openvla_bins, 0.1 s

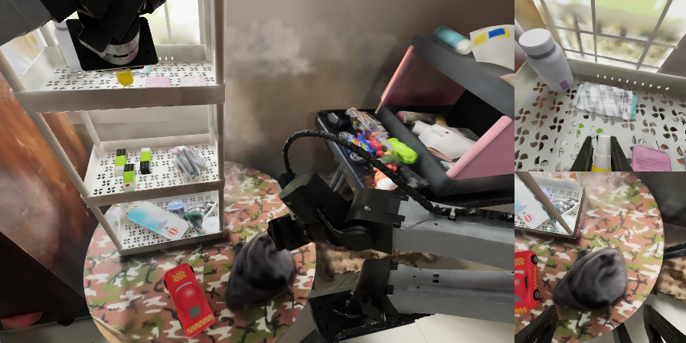R 67 126 574, -34 18 92, 89 -25 38, 80. L -237 -195 426, -44 -17 88, 88 -27 39, 18. Camera 745, 10 -69 -72

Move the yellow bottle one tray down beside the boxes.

128 128 128 128 128 128 220 130 125 121 139 124 132 37
